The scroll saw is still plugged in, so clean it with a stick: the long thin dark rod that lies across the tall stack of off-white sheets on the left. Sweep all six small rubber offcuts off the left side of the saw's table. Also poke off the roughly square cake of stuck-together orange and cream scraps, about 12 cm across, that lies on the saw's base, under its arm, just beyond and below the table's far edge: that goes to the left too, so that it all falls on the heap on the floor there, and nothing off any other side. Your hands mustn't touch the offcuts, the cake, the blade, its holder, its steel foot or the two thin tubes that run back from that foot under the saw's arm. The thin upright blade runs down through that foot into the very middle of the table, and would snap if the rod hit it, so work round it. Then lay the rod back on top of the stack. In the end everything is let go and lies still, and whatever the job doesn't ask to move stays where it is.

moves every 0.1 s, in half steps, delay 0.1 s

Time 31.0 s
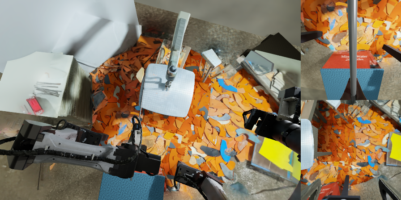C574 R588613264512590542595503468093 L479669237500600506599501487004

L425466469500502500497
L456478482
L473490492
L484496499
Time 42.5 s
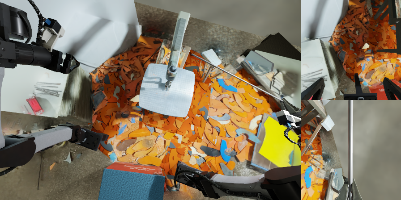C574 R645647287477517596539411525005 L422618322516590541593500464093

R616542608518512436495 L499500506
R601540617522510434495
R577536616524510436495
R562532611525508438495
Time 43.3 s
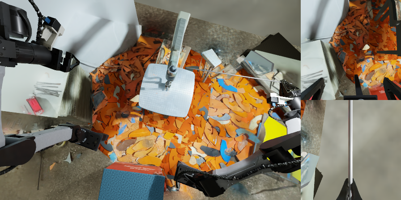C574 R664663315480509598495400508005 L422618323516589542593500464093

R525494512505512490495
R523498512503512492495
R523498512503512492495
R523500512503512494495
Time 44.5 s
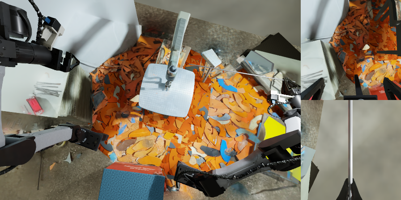C574 R668662317487508599489401506005 L422618323516589542593500464093

R494498503502500500495
R488496505
R479498508
R471502509
R465498507500502500495
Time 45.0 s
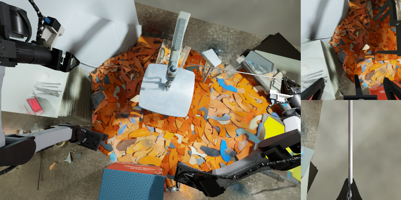C574 R666663318486507599489401506005 L422618323516589542593499464093

R465482507
R466464505505502493495
R468446505507502491495
R470436503507502489495
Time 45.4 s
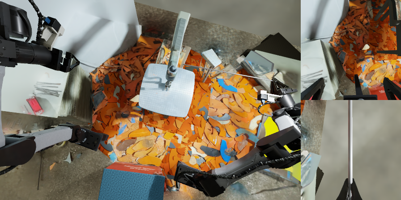C574 R660670319486509599493401508005 L422618323516589542593499464093

R470436503505500491495
R472430503505500493495
R468428505504500496495
R464428505504498496495
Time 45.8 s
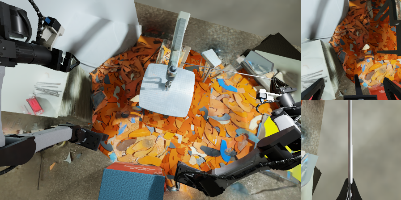C574 R657666320487509599491401507005 L422618323516589542593499464093

R464426503504496496495
R476440498504496496495
R484454495
R488468495
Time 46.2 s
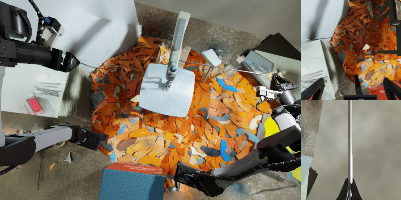C574 R654660321487507599489401506005 L422618323516589542593499464093

R487472493
R488472495
R488472495
R490470495
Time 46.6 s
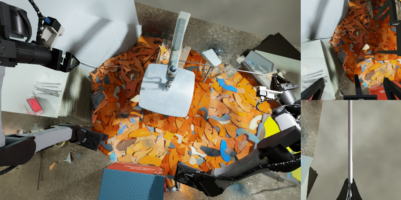C574 R653660321487508599489401506005 L422618323516589542593499464093

R492476497
R494488499
hold
R500510500
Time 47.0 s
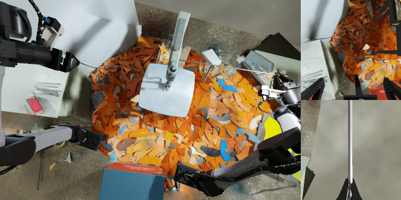C574 R652655321486507599488401505005 L422618323516589542593499464093

R500510500
R502508500
R502508500
R502508500
R502508500
R502506500
R502508500
R502508500
R516510503498498502495
R533512505496496502495
R543522506
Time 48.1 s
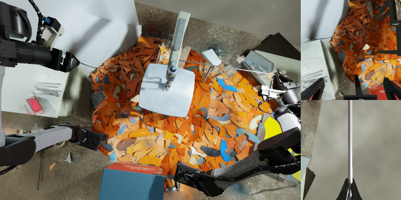C574 R652655321485507599488401505006 L422618323516589542593499464093

R545536506498500500495
R532550499
R520554500498504500495
R502538504
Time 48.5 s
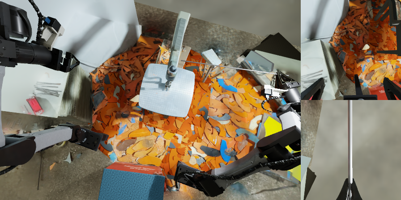C574 R657659322484508598490401506006 L422618323516589542593499464093

R493518507500504496495
R481508508502506496495
R469504513502506496495
R454484520503506494495
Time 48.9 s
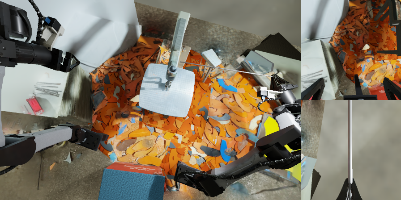C574 R655665322484510598493401509006 L422618323516589542593499464093

R448456525507506489495
R444436527511506485495
R442430529513506485495
R432430530511506487495
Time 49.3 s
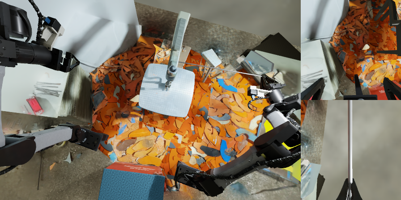C574 R645667325485512598495401511006 L422618323516589542593499464093

R422434531509506489495
R420436529509502489495
R422436527509500489495
R457444516509502489495
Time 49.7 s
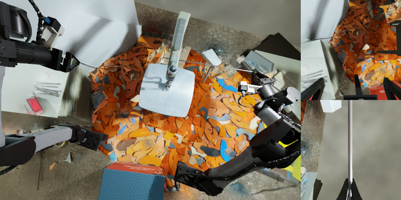C574 R631663330483512598494401511006 L422618323516589542593499464093

R490454505509506491495
R512460501509508491495
R516466499509508491495
R514466499507506491495
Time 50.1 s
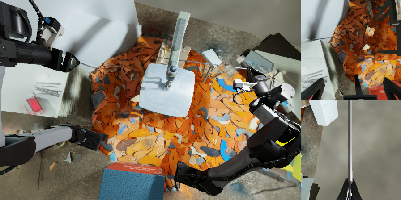C574 R625661332481511598493401510006 L422618323516589542593499464093

R512466497507506493495
R510468497507504493495
R510472497505504493495
R506484499
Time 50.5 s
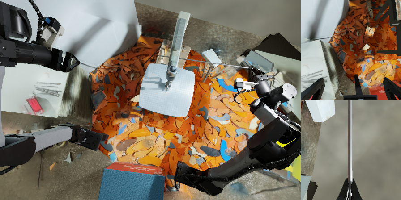C574 R626658331483509598490401508006 L422618323516589542593499464093

R502496500
hold
R500504502
R498504502
R498504502
R498504500
R500504500
R500504500
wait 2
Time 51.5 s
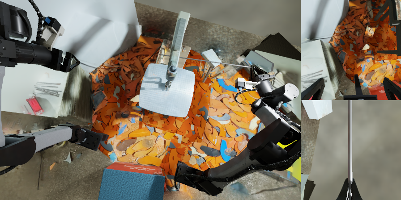C574 R627657331484508598489401507006 L422618323516589542593499464093

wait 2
R509506493498496504495
R521506484497494508495
R561506464497494512495
R598504449497494514495
R629508436496496520495
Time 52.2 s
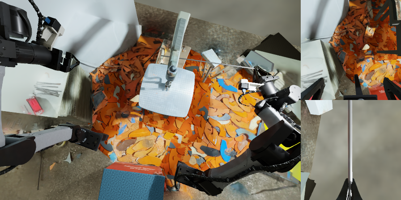C574 R632655328484508598489401506006 L422618323516589542593499464093

R640528429490496527495
R612534424486496541495
R581530420483496554495
R524516411478496570495
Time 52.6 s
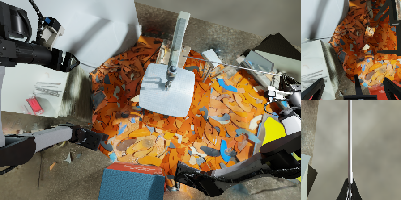C574 R657651315489507599496400506006 L422618323516589542593499464093

R484500411477494578495
R428480410475488581495
R394450411479484576495
R360442422484476564495
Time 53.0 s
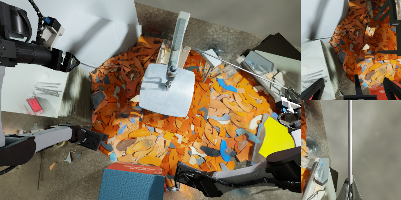C574 R657652300488514598529406517006 L422618323516589542593499464093

R341452434487470555495
R327476447486466549495
R318490458486466543495
R308496469487464535495
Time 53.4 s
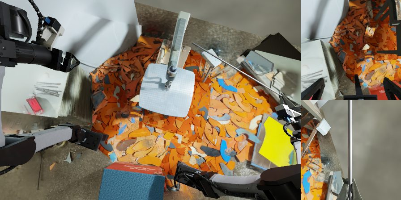C574 R635642289476516596547415526006 L422618323516589542593499464093

R307496475487466529495
R311498477484468526495
R315502476482470524495
R317506478480474518495
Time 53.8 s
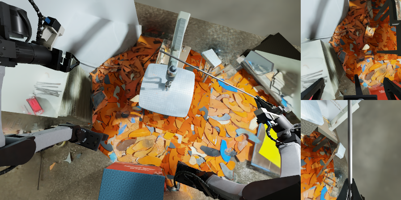C574 R606639286460519589549422539006 L422618323516589542593499464093

R324512482475476514495
R330516483472482506495
R336520487470486505495
R342526488468492501495
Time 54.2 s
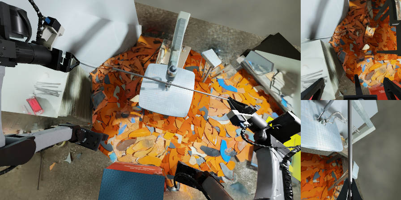C574 R576638284447526581542425551006 L422618323516589542593499464093

R349530492466496497495
R359530499467502493495
R368532502467506491495
R376534507467510489495
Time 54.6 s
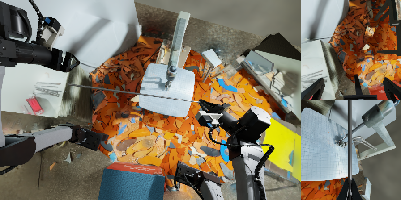C574 R548639282442538572531429563006 L422618323516589542593499464093

R380534511469514487495
R381532519470518483495
R382522527476520482495
R377514541480522480495
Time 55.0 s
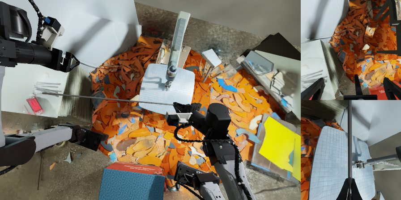C574 R523643280444553563522436573006 L422618323516589542593499464093

R374516548482524480495
R366518556486524481495
R363518561490524481495
R364520568496522482495
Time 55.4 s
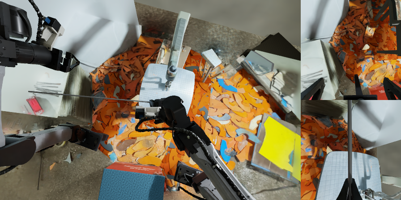C574 R499646285453566559515440579006 L422618323516589542593499464093

R364522574501522484495
R365526582509520487495
R365528586515518489495
R368534592523514490495
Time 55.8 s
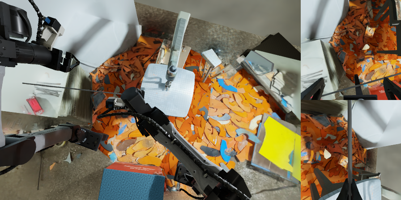C574 R475651295464571561512439578006 L422618323516589542593499464093

R368536594527510490495
R372540598535508491495
R371538602542506494495
R378536595546502496495
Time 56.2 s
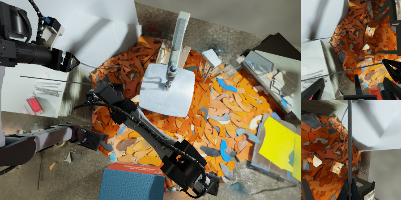C574 R454660308471566569509430571006 L422618323516589542593499464093

R384534591548500498495
R399530577548498502495
R408526571549498504495
R426520553541498506495
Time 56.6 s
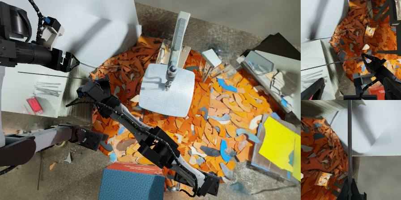C574 R437670321472554580505418557006 L422618323516589542593499464093

R439516540535498509495
R458510524523498510495
R469510515517500511495
R477512508511500511495
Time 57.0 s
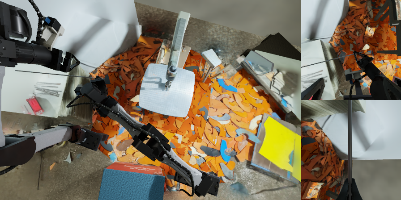C574 R430676326471544585504412547006 L422618323516589542593499464093

R480516506509500509495
R482516504509500509495
R484516501507500507495
R484514501507500507495
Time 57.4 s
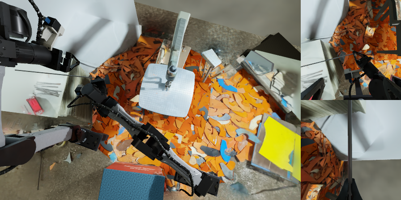C574 R430677327471542586505411545006 L422618323516589542593499464093

R486512501507500507495
R486512501507500507495
R486512499507500505495
R486514499505500506495
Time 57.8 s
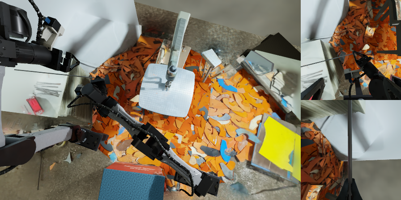C574 R429677327470542586506411545006 L422618323516589542593499464093

R486516499505500506495
R488512499505500506495
R490502501504500504495
R494494501
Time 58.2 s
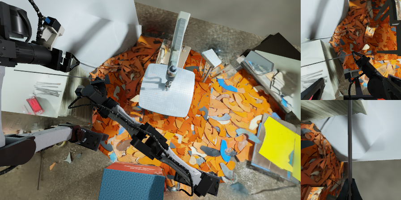C574 R428680327470540587507410544006 L422618323516589542593499464093

R496492502
R500494502
R502496502
hold
